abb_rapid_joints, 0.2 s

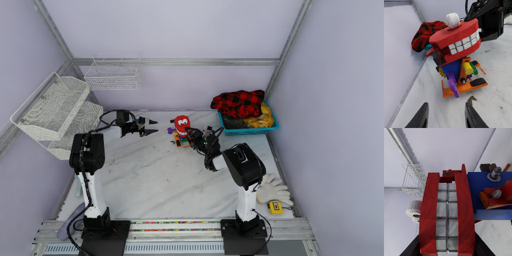R joints 24 113 44 69 -21 89, 434 -51 164, 72 69 -1, 0 -1 -100, 53. L joints -2 126 85 -2 73 62, 485 127 146, 19 -96 -19, -93 -11 -35, 43. Camera -105 -70 883, 62 -1 -79, -1 -100 1
T_ROB_R: MoveAbsJ [23.6,112.5,44.0,68.8,-21.2,89.0], vmax, fine, tool0;
T_ROB_R: g_MoveTo 53.4;
T_ROB_L: MoveAbsJ [-1.7,125.5,85.0,-1.8,73.4,62.0], vmax, fine, tool0;
T_ROB_L: g_MoveTo 42.9;

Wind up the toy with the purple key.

T_ROB_R: MoveAbsJ [23.3,115.9,42.6,73.6,-22.1,89.9], vmax, fine, tool0;
T_ROB_R: g_MoveTo 12.0;
T_ROB_L: MoveAbsJ [-1.4,124.6,85.8,-4.8,70.4,61.7], vmax, fine, tool0;
T_ROB_L: g_MoveTo 43.5;
